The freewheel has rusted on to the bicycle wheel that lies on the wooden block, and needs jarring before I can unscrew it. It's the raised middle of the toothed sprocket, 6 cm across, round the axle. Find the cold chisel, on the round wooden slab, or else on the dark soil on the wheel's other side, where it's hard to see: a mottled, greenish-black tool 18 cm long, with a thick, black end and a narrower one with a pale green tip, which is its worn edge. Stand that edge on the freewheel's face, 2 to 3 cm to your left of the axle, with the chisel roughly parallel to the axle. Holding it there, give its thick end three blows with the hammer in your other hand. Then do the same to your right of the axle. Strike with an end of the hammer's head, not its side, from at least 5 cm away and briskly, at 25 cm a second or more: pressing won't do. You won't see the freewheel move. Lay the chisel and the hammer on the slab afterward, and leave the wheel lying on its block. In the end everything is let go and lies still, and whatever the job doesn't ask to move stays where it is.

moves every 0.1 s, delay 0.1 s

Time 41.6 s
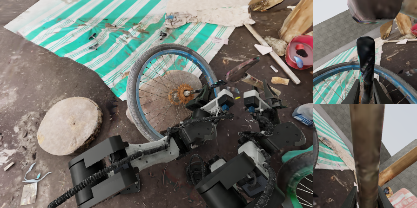C564 R585613326495478597559421485029 L543617326535494593586543471021

L503498499
L503499499
L502500499
L502501499
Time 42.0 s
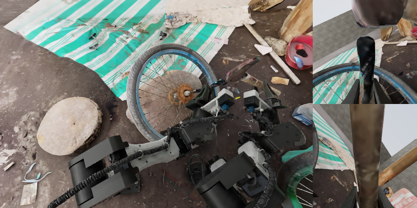C564 R585613326495478597559421485029 L543616326535493593586541471021

L502501499
L502501499
R500500499 L503506500499502501490
R500500498 L504509501499501502490
R500501497 L505511501499501503490
R500501497 L505514501498501504490
R499502496500501499490 L505514501498501503490
R499502495 L505514501498501503490
R499502495 L505514501498501504490
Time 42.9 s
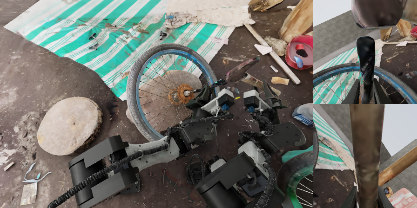C564 R585613326495478597559421485029 L543616326535492593586541471021

R499501496 L504515501498501504490
R498500496 L504517501498501504490
R498500496 L503519500498501505490
R498499497 L502518501498501505490
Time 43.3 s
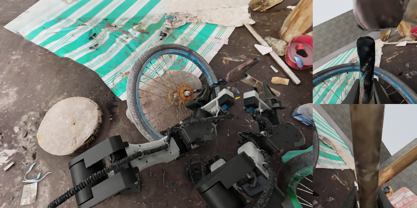C564 R585614326496478598560421485029 L544616326536493593586542470021

R497497498 L502517500498501504490
R496497499 L502517500498500504490
R497498499 L501517501498500504490
R498499499 L501517501498500504490
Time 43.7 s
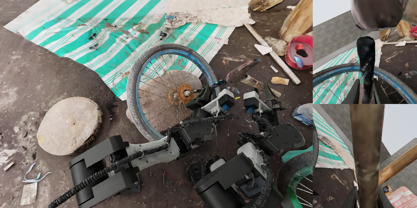C564 R585613325496478597559421484029 L544616326536493593586542470021

R498500500 L501517501498500504490
L501515501498500504490
L500511500498500503490
L499508499
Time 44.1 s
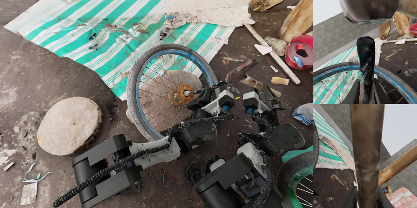C564 R585613325495478597559420485029 L544619326536494593585543469021

L498507500
L499506500
L499505500
L498504500
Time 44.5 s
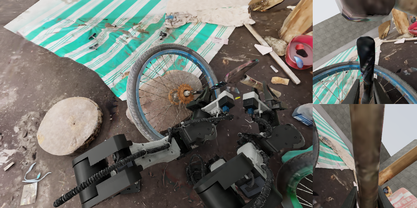C564 R585613325495478597558420485029 L545619326537495593584543469021

L498504500
L498504500
L498503500
L498503501
L498503501
L498503501
L498503500
L499502500
L499502500
L498502500
L498495500501499499490
L497489500501499498490
L497489500
L497489500
